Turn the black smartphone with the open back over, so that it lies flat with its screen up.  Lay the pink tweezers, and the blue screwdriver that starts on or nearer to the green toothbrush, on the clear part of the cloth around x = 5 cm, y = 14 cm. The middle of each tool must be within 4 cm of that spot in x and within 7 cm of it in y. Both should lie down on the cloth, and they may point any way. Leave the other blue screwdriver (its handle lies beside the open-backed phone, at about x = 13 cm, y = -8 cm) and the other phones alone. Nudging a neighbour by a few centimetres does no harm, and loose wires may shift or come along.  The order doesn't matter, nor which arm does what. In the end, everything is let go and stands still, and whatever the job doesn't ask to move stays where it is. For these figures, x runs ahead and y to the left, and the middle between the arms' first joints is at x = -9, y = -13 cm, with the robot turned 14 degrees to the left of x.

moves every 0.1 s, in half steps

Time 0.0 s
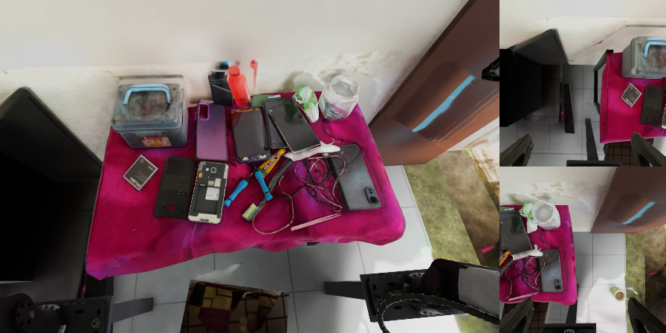C565 R593564318496588548600500508093 L395568301495589545599500511093

L525512503497502500500
L550526506493504500500
L593548511487506498500
L618558514487504498500
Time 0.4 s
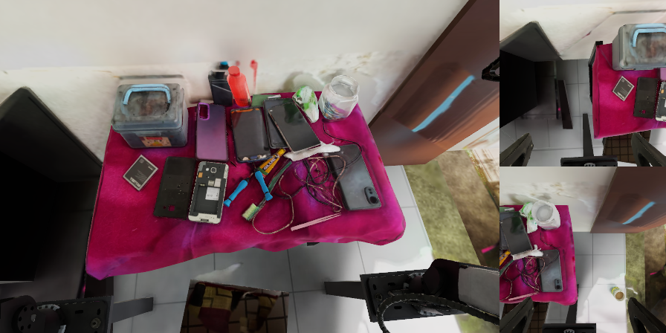C565 R593564318496588548600500508093 L407573301500592538600499503093

L635566518486500499500
L634570523486496499500
L632572529486492499494
L633576531484490498494
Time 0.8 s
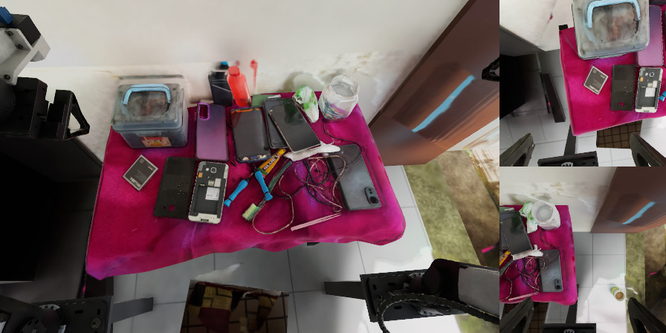C565 R593564318496588548600500508093 L432585303503596527600499494090

L635576531486492499495
L638576530486492499500
L643572531487494498500
L648566535488496496500
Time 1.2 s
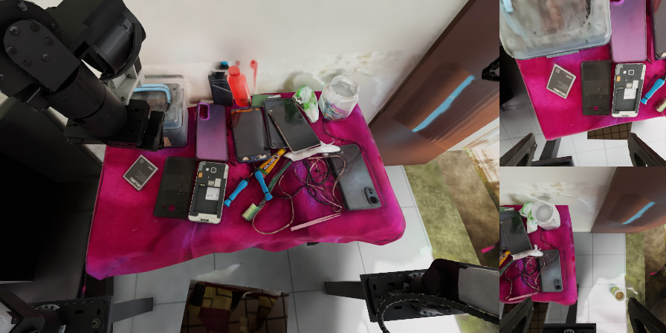C565 R593564318496588548600500508093 L456600305502599515600500491087

L643568534487498493495
L638574528483500493495
L608574518485498494500
L582572512488498496500
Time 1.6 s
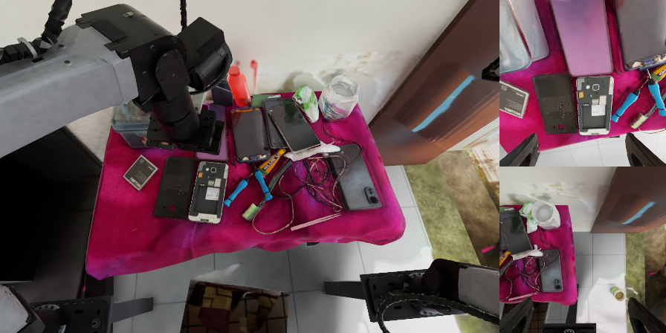C565 R593564318496588548600500508093 L476613309503600506599498488083

L551570505490496500500
L537572507493496500500
L524572508494496501500
L515574503496496502500
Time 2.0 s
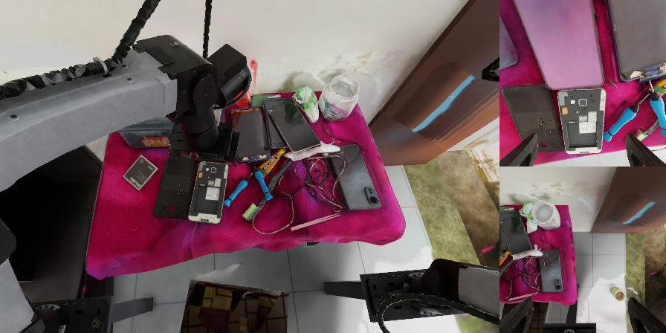C565 R593564318496588548600500508093 L481624310502600503599498489083

L506556499495498504500
L502536497
L504518498
L501510496
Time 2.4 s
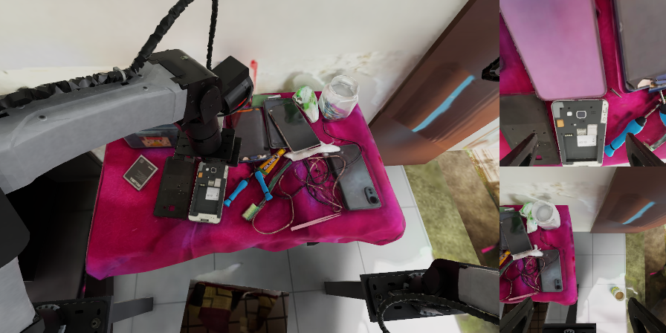C565 R593564318496588548600500508093 L482628310502600502599498489083

L499510494
L497510493
L497510493
L497510493
L497510493
L497510493
L497510493
L497508493
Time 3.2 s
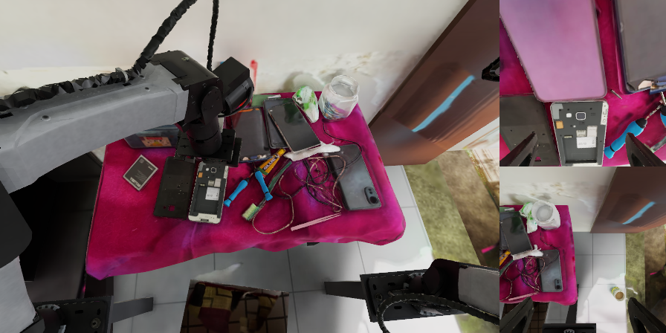C565 R593564318496588548600500508093 L482629310502600502599499490083

L497504493
L498502496
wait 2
L499522494499500502500
L499542492496500502500
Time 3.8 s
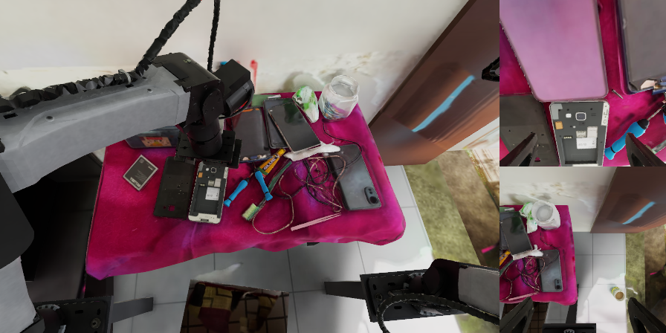C565 R593564318496588548600500508093 L482630310501600501599499490083

L499552492495500504500
L502552497
L505538504
L505526504501500498500
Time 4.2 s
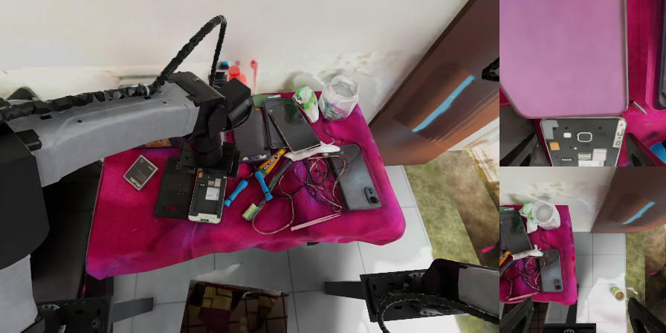C565 R593564318496588548600500508093 L481638308498600498599502490083

L505514506
L505510506
L505510506
L505510506
L505510506
L505510506
L505510506
L505510506
L505510506
L505510506
L505508506
L505508506
L504508505
L505510506501500498493
L506510505501500498493
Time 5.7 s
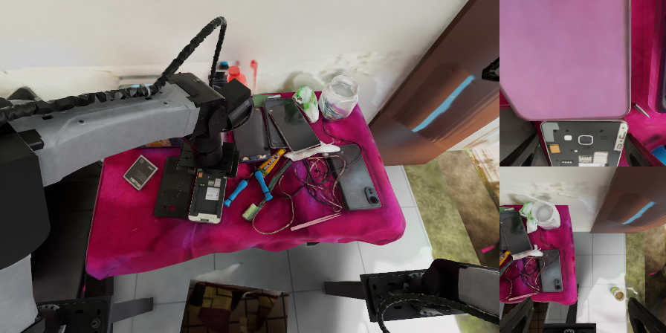C565 R593564318496588548600500508093 L481639308497600498599503490078

L506512505501500498494
L509512504
L509512504501502496482
L510512503501502496482
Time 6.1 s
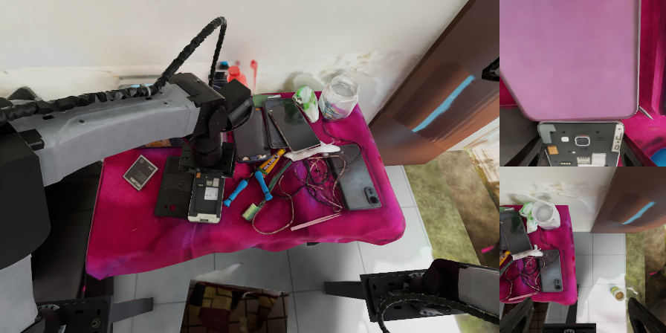C565 R593564318496588548600500508093 L480639308496600499599504491070

L510512503501502496482
L510512503501502496491
L510512503501502496491
R482508494497498510500 L510484503501502496491
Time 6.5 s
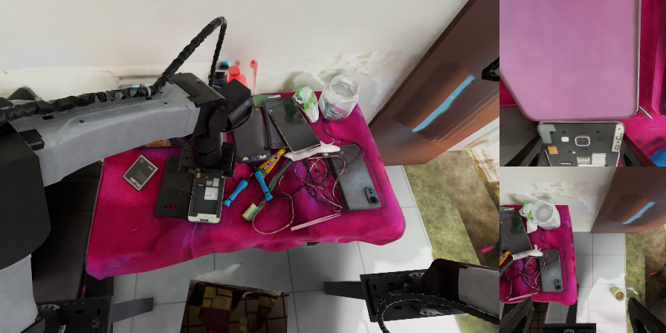C565 R593564318496588548600500508093 L480639308496600499599504491070

R463516486494496518500 L510456503
R430530474489492536500 L513438502500500490490
R401536463487488552500 L510422500499500484490
R379536455484486563500 L504414495498500469490
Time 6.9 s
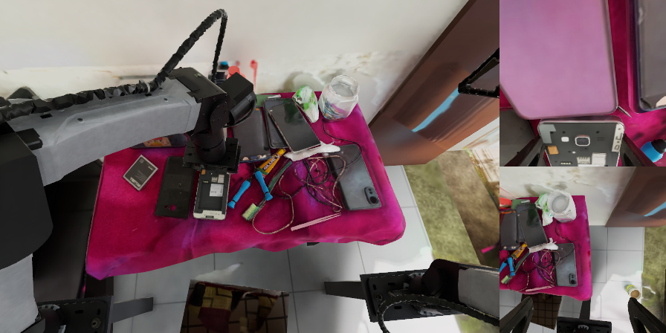C565 R584571314481589541598516511093 L483637309502600499600498491070

R371534454484486570500 L500404490497500453490
R368532457485486573500 L497390493498498437490
R367530459485486573500 L504382498503498428490
R366526460486486574500 L520384497504500422490
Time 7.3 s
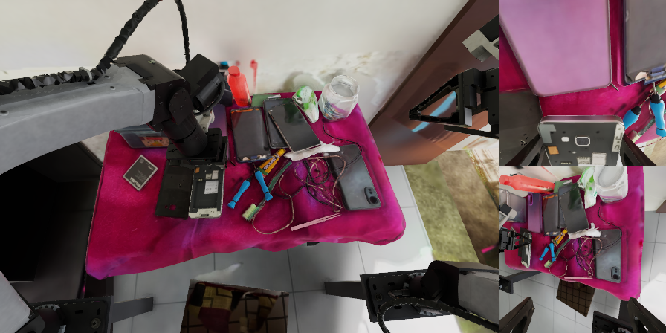C565 R566580307451582529587547513093 L481629308526596495596474496070

R366520463486486574500 L530388489506502420490
R369518463487488577500 L539390484504504419490
R371514467487488577500 L544390480505504417490
R371512467487488577500 L546390481508502414490
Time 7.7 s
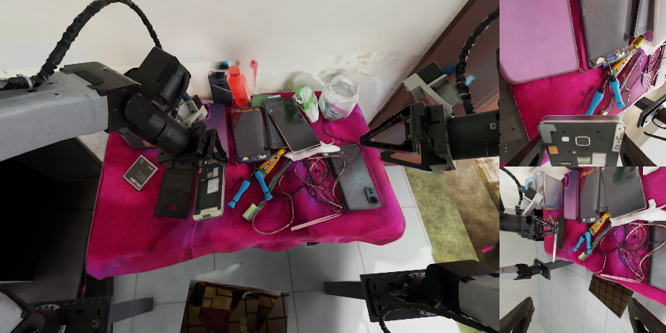C565 R548589299426565517567574510093 L483622306556582495582443500070

R372504472487488577500 L546392481508500414490
R373500475488488578500 L546390484507500411490
R376494477489488581500 L549386486510500411490
R376488480490490579500 L551380487511500409490
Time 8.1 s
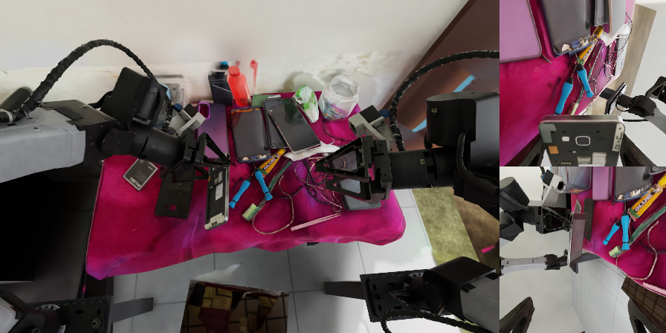C565 R531600291409541506541591502093 L488618301581558496559419506070

R375478482493490581500 L551374485514498409490
R385474481496490578500 L549368486517498408490
R394476476496490574500 L549362486518500410490
R420466474502492563500 L544360490521502419490
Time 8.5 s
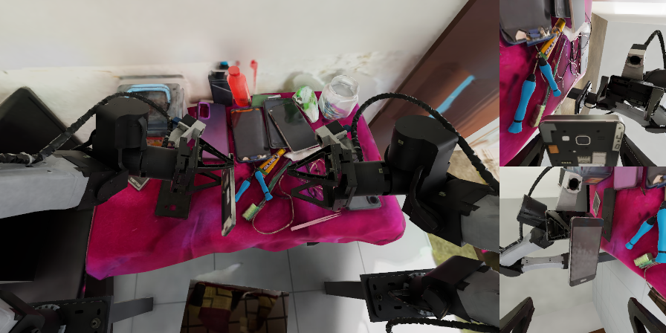C565 R518604290403522501522597494093 L493613298596528501528405511070

R442454478506496553500 L537374490521504429490
R464444484510498544500 L523396489519504447490
R482436494514502535500 L512406494520504462490
R494436505519504526500 L504414498521504474490
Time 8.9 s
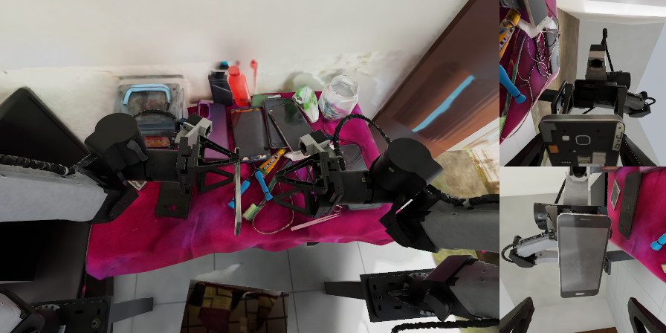C565 R513603288400507498507600493093 L496606298600508502508401509070

R496456502514502518500 L502432497517504483490
R497474500510502510500 L501446496515504489490
R498484499505500506500 L500454497514502491490
R498490499 L500456497513502492490
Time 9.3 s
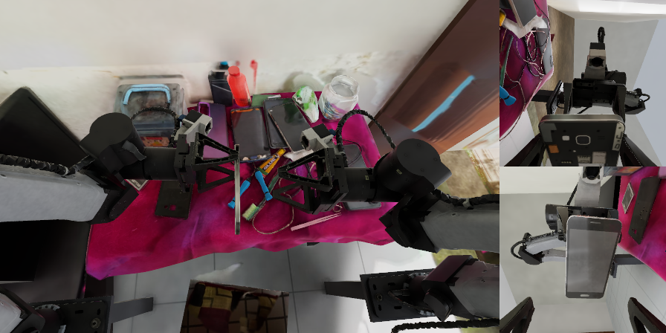C565 R513599288400503499503600497093 L497604298600505502505400508070

R498492499 L500456497513502492490
R498492499 L500456497513502492490
R498492499 L500456497513502492490
R498492499 L500456497513502492490
R498492499 L500458497513502492490
R498492499 L500456497513502492490
R498492499 L500458497513502492490
R498492499 L501458498513502492490
R498494499 L500458500513502492490
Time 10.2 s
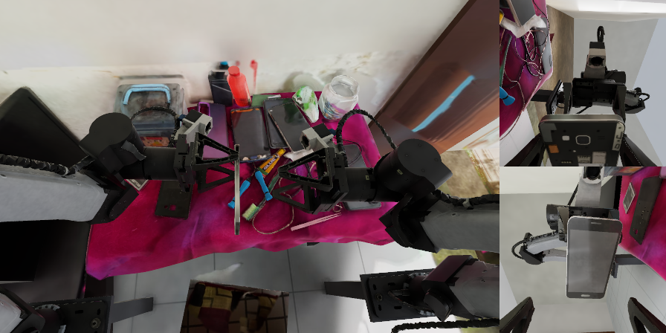C565 R513599288400502499502600497093 L497604297600505501505400507070

R498494499 L500458500513502492490
L500460500510502493490
L500460500510500493490
L500460500512500494490
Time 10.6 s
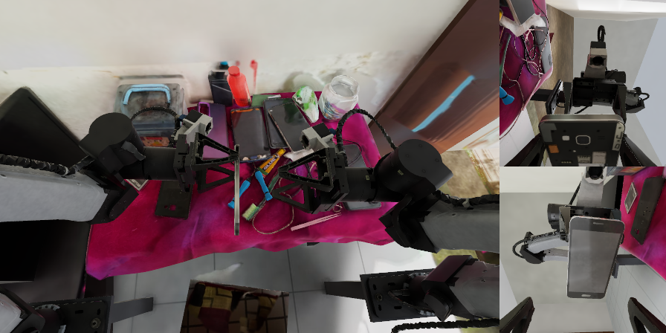C565 R513598288400502499502600498093 L497604297600505501505400508070

L500460500513500492490
L500460500513500492490
L500460500513500492490
L500462500512500494490
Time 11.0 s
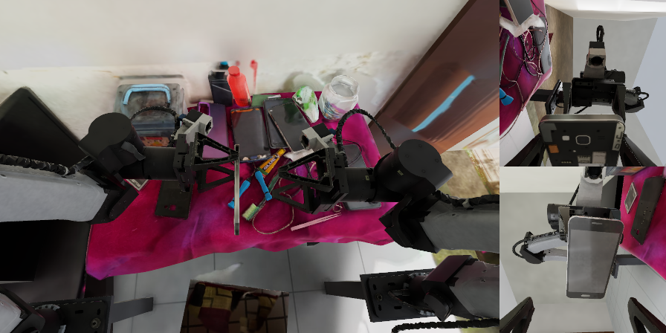C565 R512598288400502499502600498093 L497603297600504501504400507070

L500462500512500494490
L500466500509500494490
L500470500509500494490
L500472500509500494490
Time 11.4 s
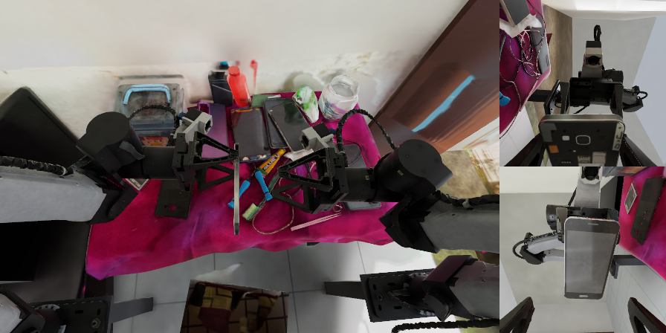C565 R512598288400502499502600498093 L497602297600503501503400506070

L499472502508500496490
L500474500508500496490
L500474500508500496490
L500474500508500496490
L500474500508500496490
L500474500508500496490
L500474500508500496490
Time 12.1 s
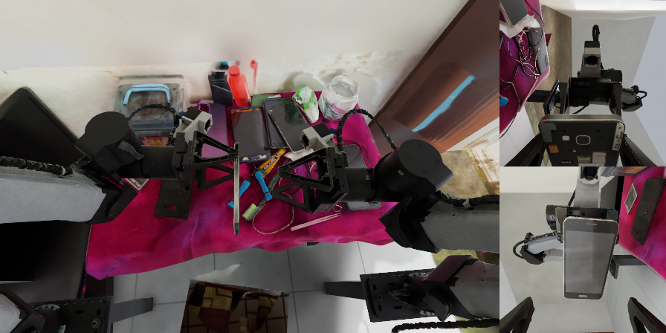C565 R512598288400501499501600498093 L497601297600503501503400505070

L502476501507500497490
L500484503
L500494503
L502500504
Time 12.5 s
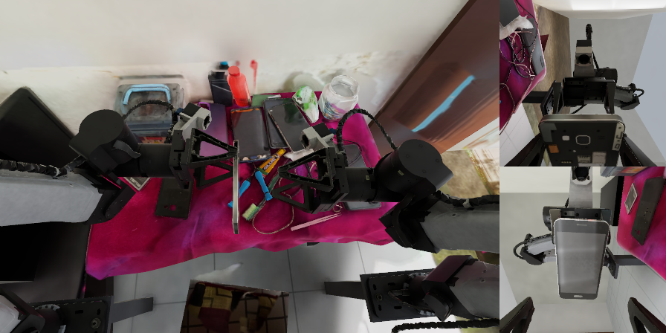C565 R512598288400501499501600498093 L496599297600502501501400502070

hold
L502500504
R476500502498498499500 L502500504
R452498505496496499500 L502500504
R434498509496494499500 L502500504
R431504517492498497500 L502500504
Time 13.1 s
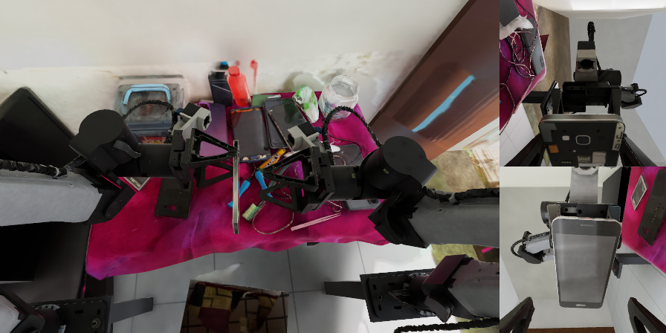C565 R505597287400501494501600498093 L496598297600502501501400502070

R443506518492502497500
R454508516495504496500
R461512514495504496500
R462514512495504496500
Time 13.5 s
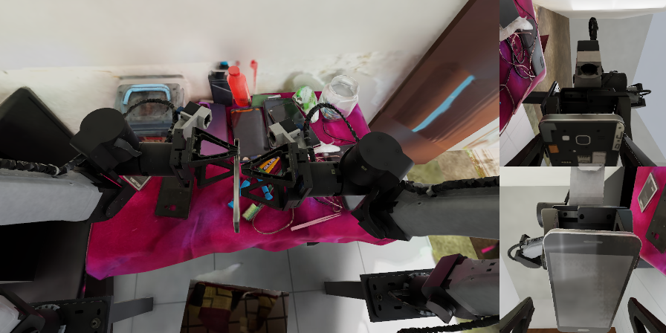C565 R498596287400500494501600497093 L497598297600502501502400502070

R473514510494504495500
R485512511495504496500
R493510513497504498500
R495510511
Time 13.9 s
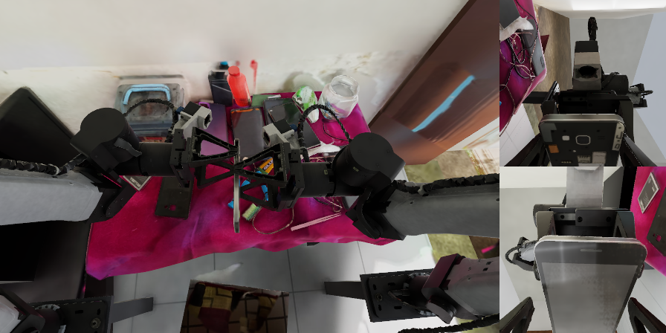C565 R496597288400501495501600496093 L497598297600502501502400502070

R495510511
R496510509
R496510509
R496510509
R494508508
R496508509
R497506508
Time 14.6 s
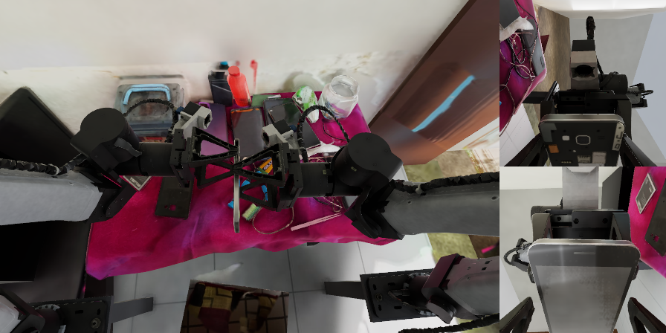C565 R496598288400501495501600496093 L497598297600502501502400502070

R497504508
R497504508
R497504508
R497504508
R497502508
R498502506
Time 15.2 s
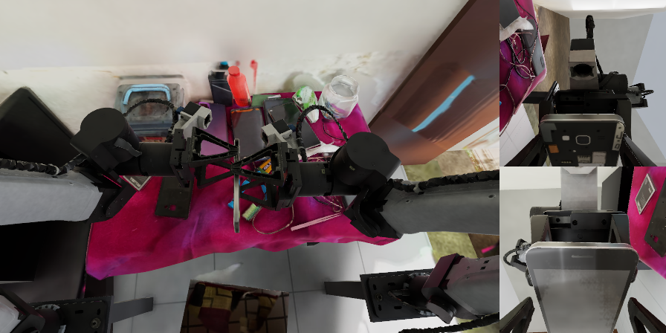C565 R495598288400501495502600496093 L497598297600502501502400502070

hold
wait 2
R500502503500500497491
R499502502500500497491
R500502500500500497482
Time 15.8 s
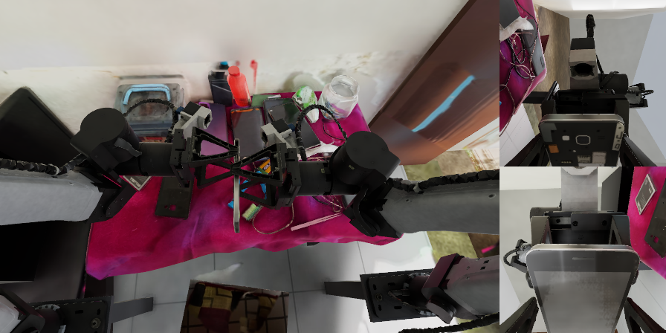C565 R495598289400502495502600495083 L497598297600502501502400502070

R500502500498500499482
R500502500500500500482
R500500500500500500482
R500500500500500500482
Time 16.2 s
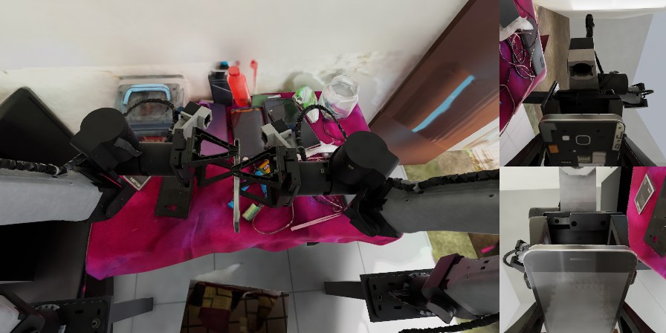C565 R495598289400502495502600495070 L497598297600502501502400502070

R502500501500500500491
R502500501500500500491
R500500500500500500491 L500500500500500500524
L500500500500500500524
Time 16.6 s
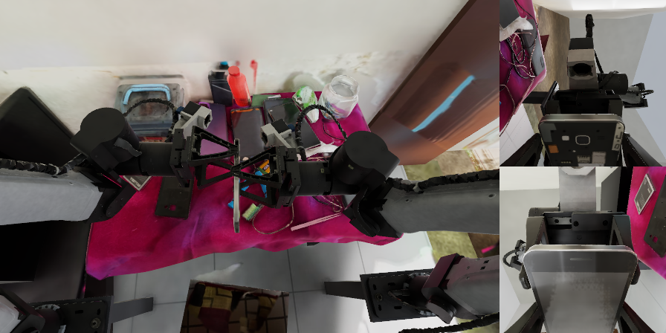C565 R495598289400502495502600495070 L497598297600502501502400502084

L500500500500500500517
hold
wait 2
L474502499
L447502499
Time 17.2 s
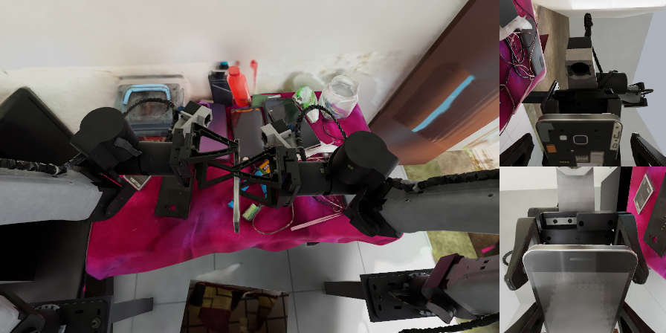C565 R495598289400502495502600495070 L496598297600502501502400502092

R512502501501500496490 L422502496498500503500
R522504504502500494490 L407502489497500508500
R515512506502502477490 L412504481493498530500
R505516504504502464490 L418514478487496552500
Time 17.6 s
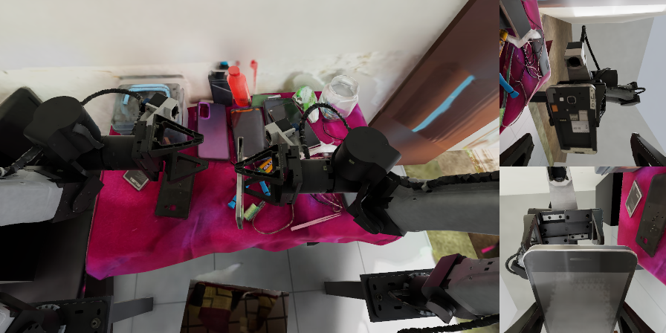C565 R497599290400508497508599494070 L482594299600506505506400499092

R488526503506500447490 L419528472477494570500
R479538509506502437490 L411550473468490585500
R475560507502502425490 L390564468460484600500
R483578503498504420490 L370562458458480613500
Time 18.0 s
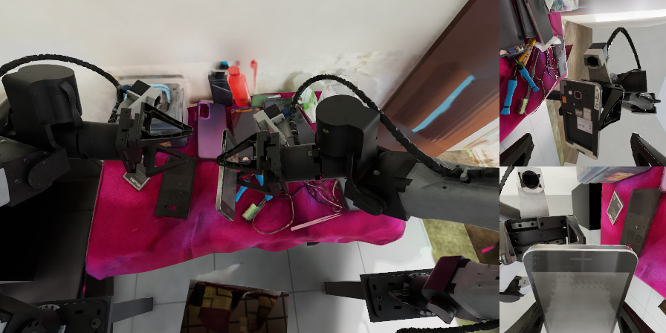C565 R491599294405532500532595498070 L476594302596526509526403502092

R492580501498504417490 L355554448458480623500
R495586504498504414490 L342550435457480629500
R499586502498506414490 L334550425453482634500
R502580501499504416490 L330552417451482633500
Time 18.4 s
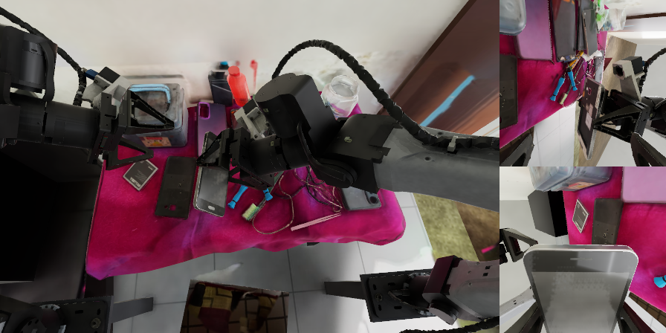C565 R485606296423564503564577497070 L463594303576563517562423514092

R504574501499504416490 L333552414449482629500
R508568503499506416490 L343552417452482618500
R514564501499506416490 L357554424451484605500
R521562498499506416490 L370548434456484599500
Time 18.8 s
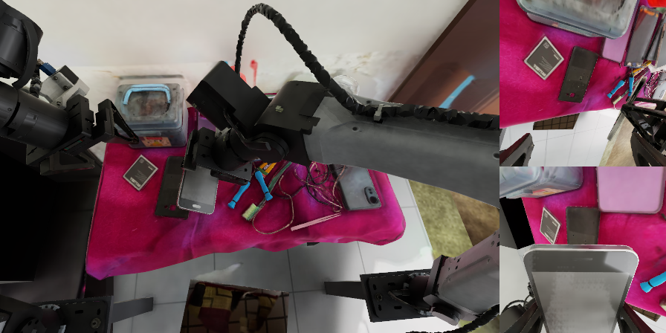C565 R478613299449586505586551496070 L444597298533594512589465529092

R531560495498506417490 L392534445464486580500
R537556492498506420490 L409522452470488565500
R541562490495506432490 L433514459477490545500
R543568489491504444490 L453510466479492532500
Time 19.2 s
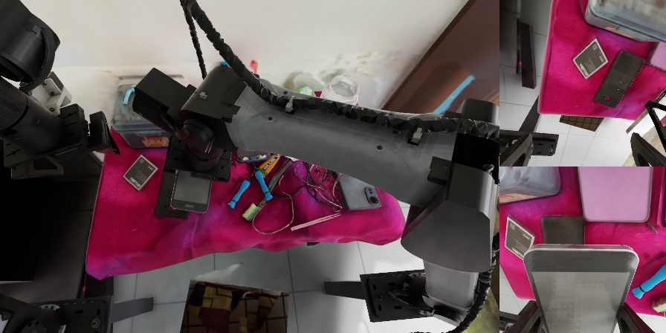C565 R475621301476597507597524495070 L435599296508600506593490535092

R545574488490502456490 L468508469482496522500
R541574488490502463490 L475508472484496516500
R535550486491502474490 L478508472485496514500
R527526487494502481490 L481508472486496512500
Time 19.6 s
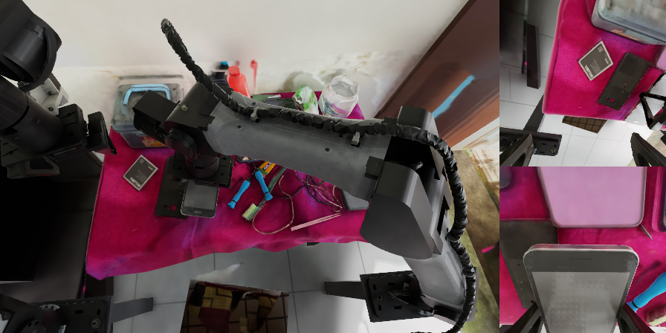C565 R478631300489599504599511493070 L433599296505600505593493536092

R523506489497500488490 L481508472485498511500
R519502491497500490490 L481508472485498511500
R520504490497500488490 L481508472485498511500
R520504490498500489490 L483508473485498511500
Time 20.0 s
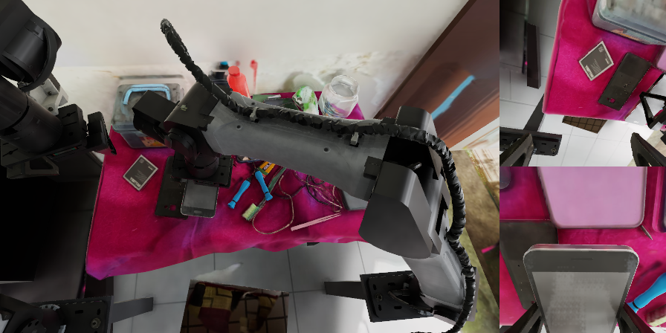C565 R478630301489599504599511493070 L433599296505600505593494536092

R520504490498500489490 L483508473485498511500
R523508489497500488490 L483508473485498511500
R522508486495500489490 L483508473485498511500
R521508488495500489490 L483508473485498511500
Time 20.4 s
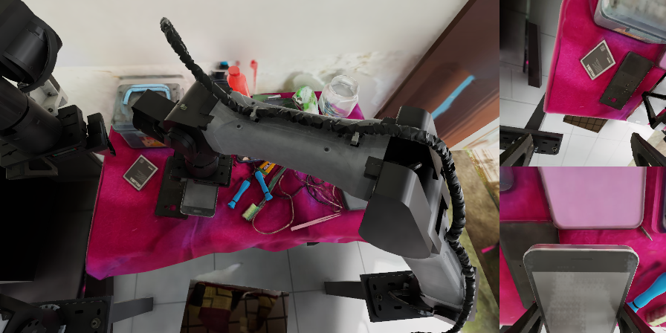C565 R478630301489599504599511493070 L433600295504600504593495536092

R521508488495500489490 L485506477487498511500
R522508486495500489490 L488504482490498507500
R522508486495500489490 L494502488495498504500
R522508486497500488490 L496502492
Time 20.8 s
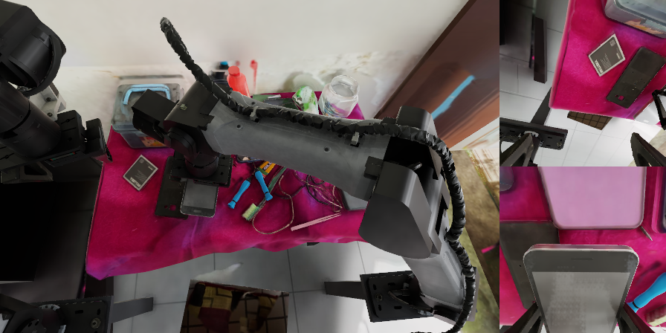C565 R478630301489599504599511493070 L431600293501600500593499537092

R524508488497500488490 L496500495
R524508488497500488490 L496500495
R522508486495500489490 L496500495
R522508486495500489490 L496500495
R522508486495500489490 L496500495
R522508486497500488490 L498500496
R525508486495500486490 L498500496
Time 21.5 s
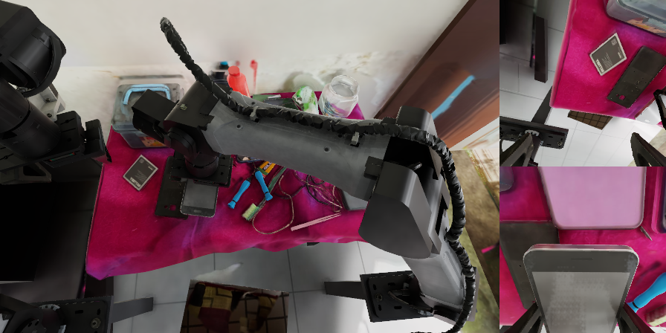C565 R478630301490599504599511493070 L431600292500600499593500537092

R521506488495500489490
R518506488497500490490
R517506490497500490490
R517506490497500490490
R517506490497500490490
R514506491497500490490
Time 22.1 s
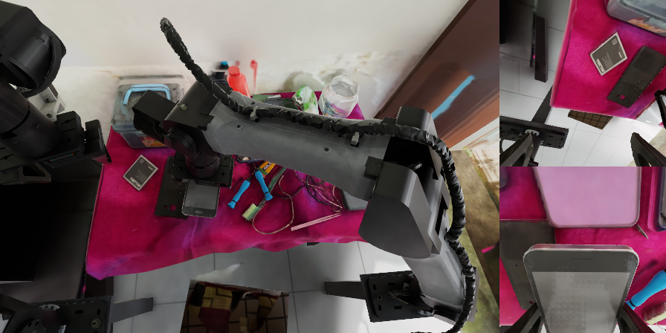C565 R479630300491600504599509493070 L431600292500600499593500537092

R514506491496500492490
R511506491497500493490
R509506494
R509506494
R509506494
R509506494
R509506494
R509506494
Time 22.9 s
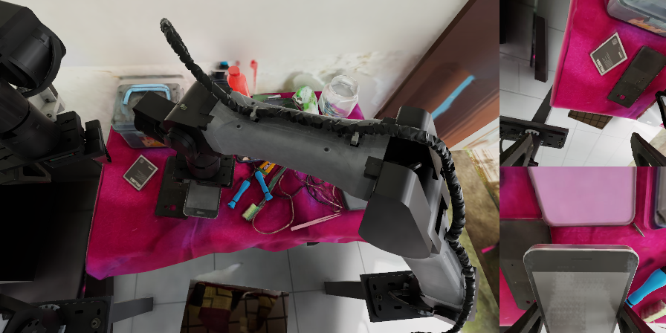C565 R479630300492600503599508493070 L431600292500600499593500537092

R509506494
R506504495
R505504496
R504504495
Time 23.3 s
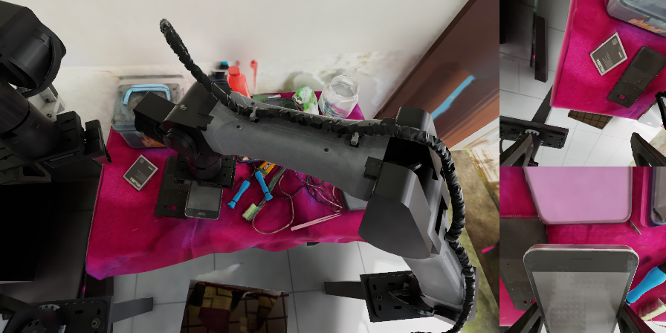C565 R480630300493600502600507493070 L431600292500600499593500537092

R502504497
R502504497
R503504500
R503504500
R507518493496500492490
R514534488492500484490
R514544488492500484490
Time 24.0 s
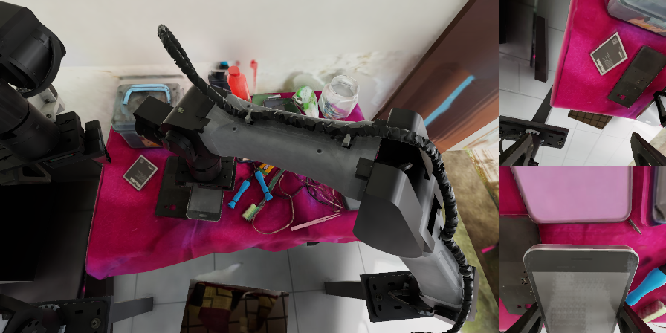C565 R481633299497600501600503493070 L431600292500600499593500537092

R511544488492500487490
R509532491494500491490
R505522494496500495490
R504514495
